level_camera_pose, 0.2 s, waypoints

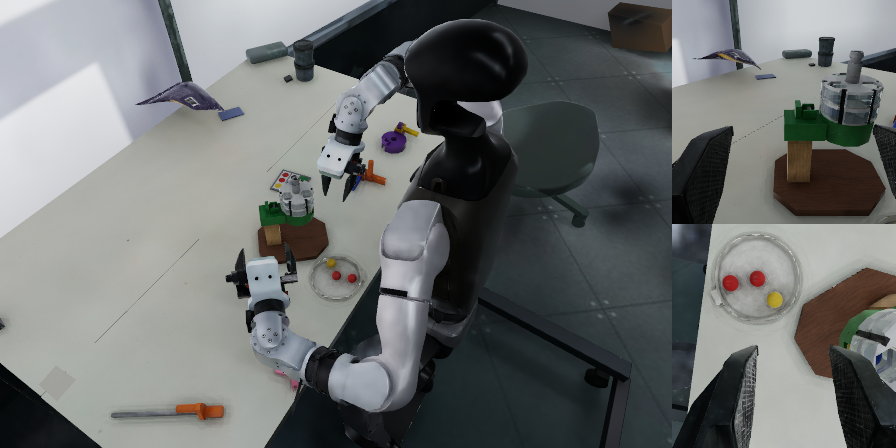R 1 624 592, -20 92 -34, -93 -7 36, 32. L -123 631 463, -16 -2 99, 99 0 16, 69. Camera 825, 0 77 64, 100 0 0
R500656398480592466407493536032 L469658366484498599599500516069

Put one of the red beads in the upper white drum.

R501662392487595472402493521031 L469658366484498599599500516070
